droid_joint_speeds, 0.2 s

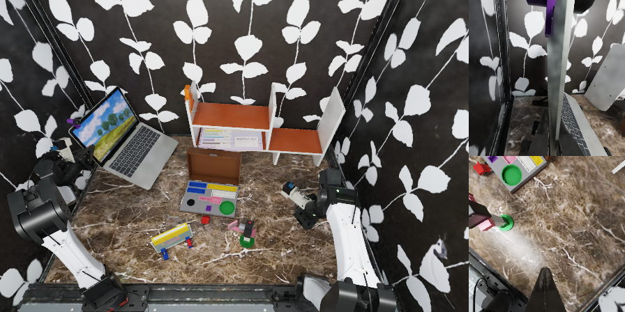R joints -10 66 57 -67 -20 -53, 226 -284 152, 29 29 -91, 71 -71 0, 0. L joints 36 118 62 59 52 -14, 488 497 191, 96 -27 5, -28 -94 20, 8. Camera -131 -64 882, 65 -1 -76, 0 -100 2

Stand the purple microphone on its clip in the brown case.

[0.00, 0.00, 0.00, 0.00, 0.00, 0.00, 1.00, 0.00, -0.01, 0.00, -0.01, -0.01, 0.00, 1.00]
